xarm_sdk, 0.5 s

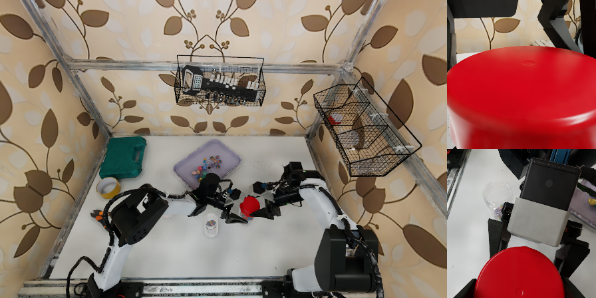R 249 -174 165, -1 82 -58, 100 -1 -2, 67. L 249 -163 99, -34 -93 -17, -94 33 4, 73. Camera -61 -50 850, 64 -3 -77, -1 -100 2
right.set_servo_cartesian([248.8, -173.9, 164.5, -178.3, -54.8, 88.3])
right.set_gripper_position(578)
left.set_servo_cartesian([248.9, -163.0, 99.2, 167.3, -79.8, -97.1])
left.set_gripper_position(632)

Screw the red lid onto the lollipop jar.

right.set_servo_cartesian([254.5, -173.6, 152.6, -178.5, -44.2, 85.7])
right.set_gripper_position(439)
left.set_servo_cartesian([248.7, -163.7, 104.0, 172.5, -80.5, -102.3])
left.set_gripper_position(478)
